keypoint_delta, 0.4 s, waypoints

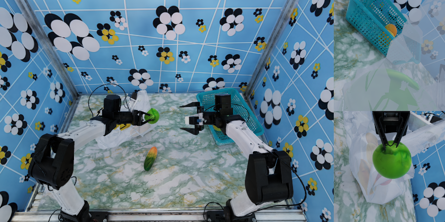R 66 637 482, -92 29 25, -1 -68 74, 93. L -87 675 516, 92 29 25, 39 -68 -62, 66. Camera 879, -1 77 63, 100 1 0

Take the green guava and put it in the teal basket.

R446509522501504497501499504 L500501500483529527514474477
